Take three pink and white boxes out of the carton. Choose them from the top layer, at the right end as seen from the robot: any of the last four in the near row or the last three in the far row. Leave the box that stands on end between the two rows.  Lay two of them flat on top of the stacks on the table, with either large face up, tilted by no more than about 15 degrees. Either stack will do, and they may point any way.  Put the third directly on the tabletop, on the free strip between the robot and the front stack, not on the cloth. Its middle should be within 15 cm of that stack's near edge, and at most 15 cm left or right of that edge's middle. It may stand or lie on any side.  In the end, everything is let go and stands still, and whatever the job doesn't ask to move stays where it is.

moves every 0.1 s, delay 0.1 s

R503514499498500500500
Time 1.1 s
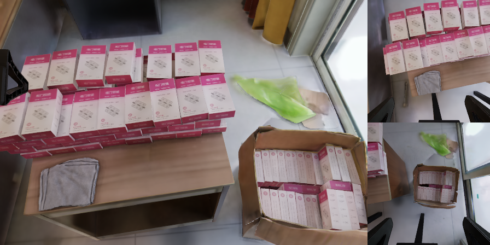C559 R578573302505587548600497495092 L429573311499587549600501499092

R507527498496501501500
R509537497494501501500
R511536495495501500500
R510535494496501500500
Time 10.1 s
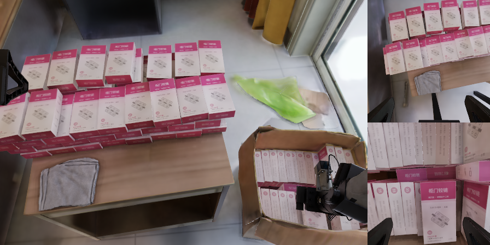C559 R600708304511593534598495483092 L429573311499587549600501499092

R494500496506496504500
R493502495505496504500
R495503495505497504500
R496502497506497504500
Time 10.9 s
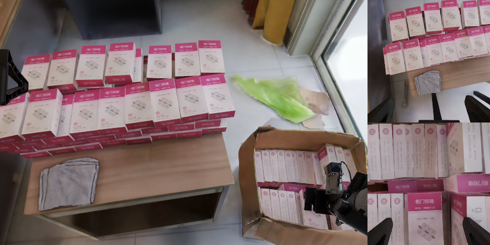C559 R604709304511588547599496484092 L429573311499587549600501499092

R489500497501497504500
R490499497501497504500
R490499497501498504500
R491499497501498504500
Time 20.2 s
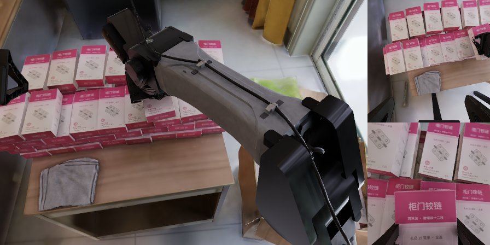C559 R478620345492585552598498518062 L429573311499587549600501499092

R490493509504505501500
R497494511502505500500
R498496513502505501500
R499494512503504501500
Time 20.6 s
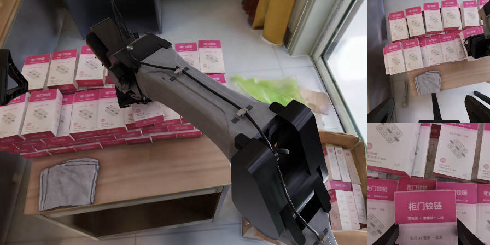C559 R475624345494587550599497517062 L429573311499587549600501499092

R500493510502503501500
R501490510503503502500
R500490510503502502500
R501492509502502502500
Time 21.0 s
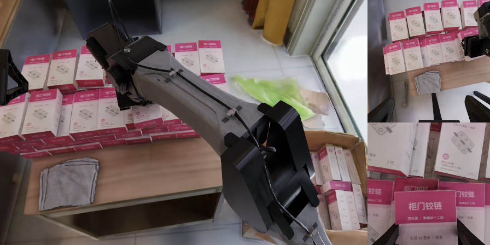C559 R475627346496588548599496516062 L429573311499587549600501499092

R501492509502502502500
R502494508
R502497508501502501500
R503498508
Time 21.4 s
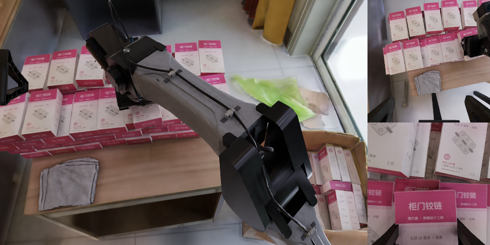C559 R474627346495588548599497516062 L429573311499587549600501499092

R502498508
R503498507
R503497507
R503497507
R503497507
R503497507
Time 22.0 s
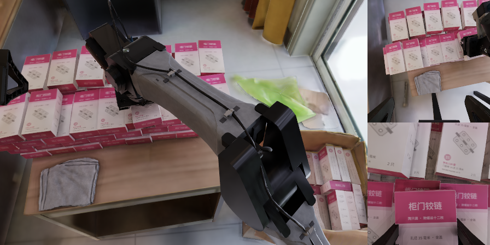C559 R474627346495588548599497516062 L429573311499587549600501499092

R503497506
R502497504
R502498503
R502498503
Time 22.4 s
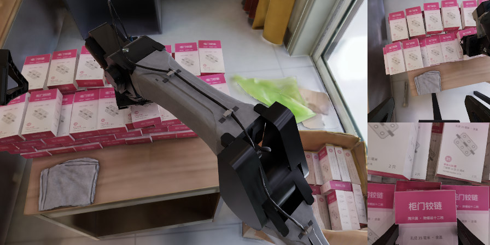C559 R474627347495588548599497515062 L429573311499587549600501499092

R502498503
R502498503
R502498502
R502498502
R502498501
R502498501
R501499501
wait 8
R501499500500500500532
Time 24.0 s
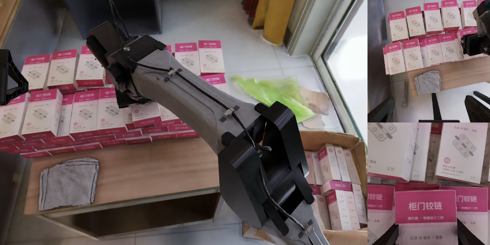C559 R474627347495588548599498515061 L429573311499587549600501499092

R501499500500500500532
R500499500500500500518
hold
R498499498
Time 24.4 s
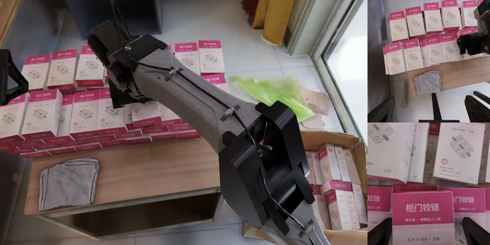C559 R475627348496587549599497514091 L429573311499587549600501499092

R498499498
R499490497501499501500
R499480495503499501500
R500467493506500501500
R501454492509500502500
R517444490509500502500
R530442487508500503500
R539458489505500502500
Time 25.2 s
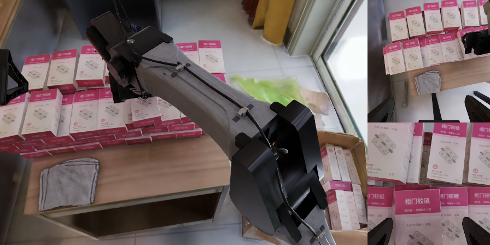C559 R480614345495583555599498512091 L429573311499587549600501499092

R545476492502500500500
R550493496499500499500
R536500495497499499500
R532499492497497500500
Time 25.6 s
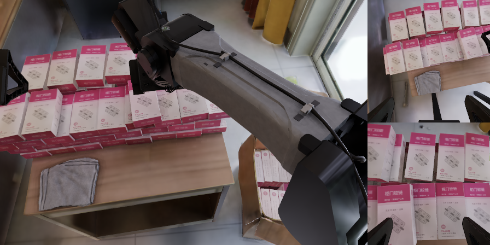C559 R495612346499584555600497508091 L429573311499587549600501499092

R532495491497496501500
R538493490497496502500
R530491493499497502500
R530493493498497502500
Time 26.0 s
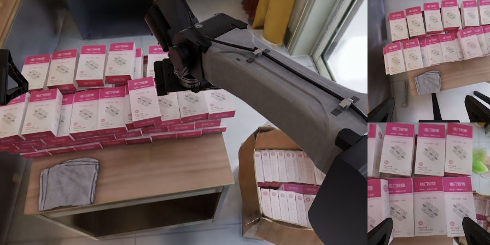C559 R507612345500585552600496506091 L429573311499587549600501499092

R531496491498497502500
R536498489497496502500
R529496491498497502500
R529495492498496502500
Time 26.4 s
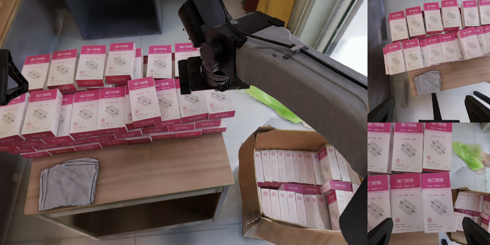C559 R519612345501587550600496504091 L429573311499587549600501499092

R530497491498496502500
R536499490497496502500
R528498491498496502500
R527499490498496502500
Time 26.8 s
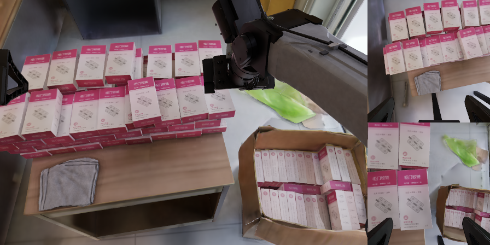C559 R531613344502588547600496502091 L429573311499587549600501499092

R528502487498495502500
R533505486498496502500
R526502489499496502500
R524504487498496502500
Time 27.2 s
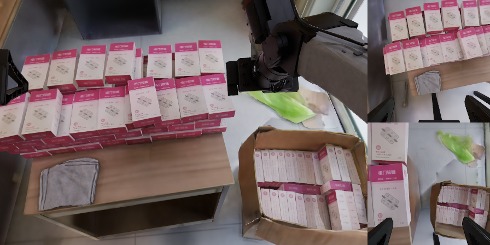C559 R542615343503589545600496500091 L429573311499587549600501499092

R525508485498495502500
R531511483498496502500
R523508486499496502500
R520509484498496503500
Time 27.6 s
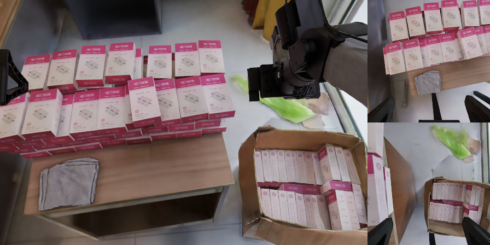C559 R553619340504591542600496499091 L429573311499587549600501499092

R521512482496496503500
R527517479495497503500
R519512483497497503500
R516514482497496503500
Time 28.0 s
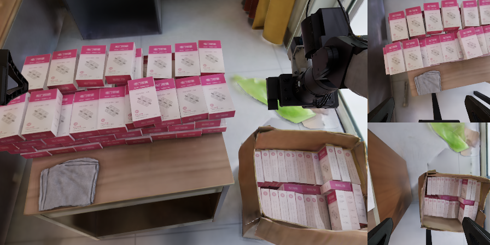C559 R563625336505593536600496497091 L429573311499587549600501499092

R516517481497496503500
R521522477495497503500
R514517481496497503500
R512518481496497504500
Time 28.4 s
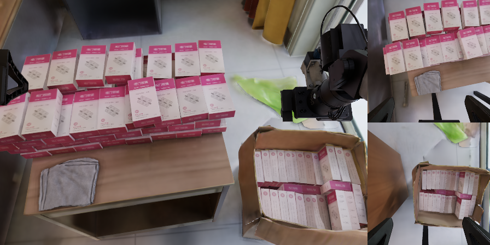C559 R571631331505595531600496495091 L429573311499587549600501499092

R512523479496497504500
R516531474494498504500
R510526478495498503500
R508527479494497503500
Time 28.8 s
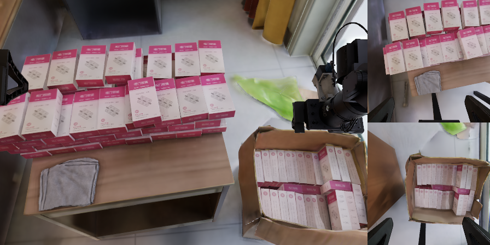C559 R578637326505596527600497493091 L429573311499587549600501499092

R509532477493498504500
R514540472492499504500
R509534475493498504500
R508533475492497504500
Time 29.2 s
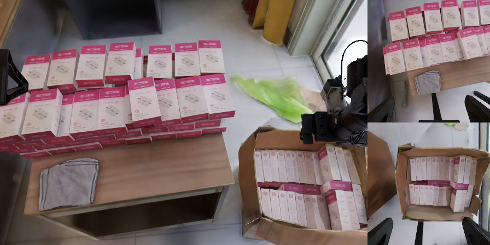C559 R584645321506597522599496491091 L429573311499587549600501499092

R509533476493497504500
R513539472492499505500
R507533474493498505500
R506532475493498505500
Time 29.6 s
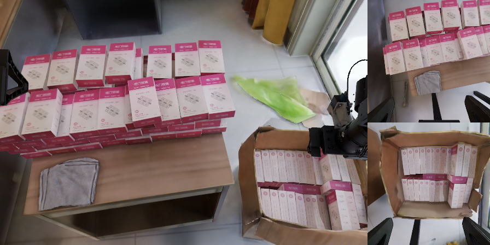C559 R591654315506599515599496488091 L429573311499587549600501499092

R508533475493498504500
R512539471492499505500
R506532473493498505500
R505532475493498504500
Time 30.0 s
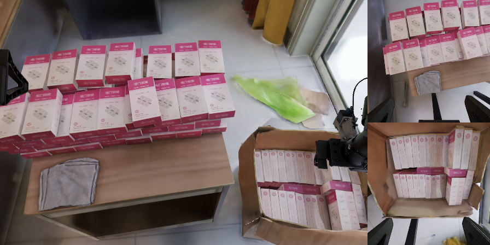C559 R596662310505599510599497486091 L429573311499587549600501499092

R506534476493498504500
R509541472492499504500
R505532475493499503500
R504532477494498503500
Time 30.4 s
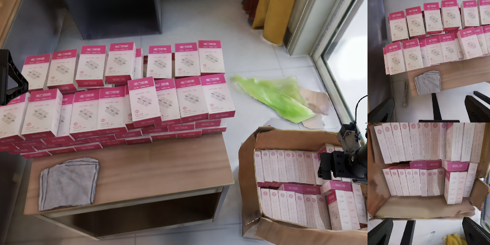C559 R601672306503600504599498484092 L429573311499587549600501499092

R504536478495498503500
R506543475493498503500
R502533477494498503500
R501532482496497502500
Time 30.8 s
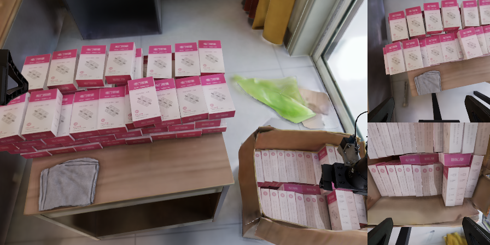C559 R605684301502600500598498483092 L429573311499587549600501499092

R503533488499497502500
R502537484498497503500
R501533485498497503500
R500519492500497502500
